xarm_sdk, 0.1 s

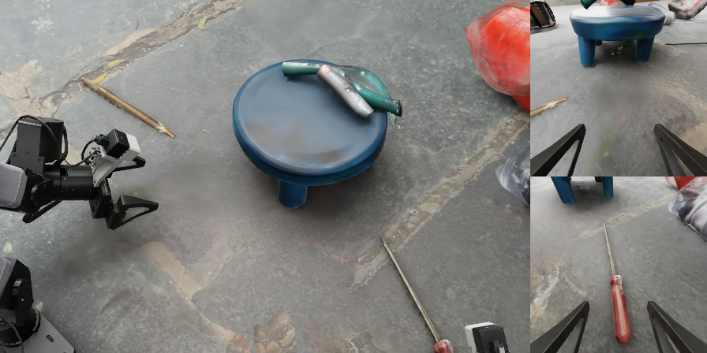R 367 -373 59, 53 57 -63, 76 -65 6, 78. L 289 198 48, 78 -43 -46, -48 -88 0, 92. Camera 13 -320 856, 43 38 -82, 66 -75 0
right.set_servo_cartesian([367.5, -373.1, 59.0, 174.9, -50.8, 53.3])
right.set_gripper_position(720)
left.set_servo_cartesian([288.6, 198.0, 48.0, 179.6, -62.6, -28.4])
left.set_gripper_position(850)

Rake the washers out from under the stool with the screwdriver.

right.set_servo_cartesian([370.3, -375.8, 40.9, 177.4, -54.0, 52.4])
right.set_gripper_position(650)
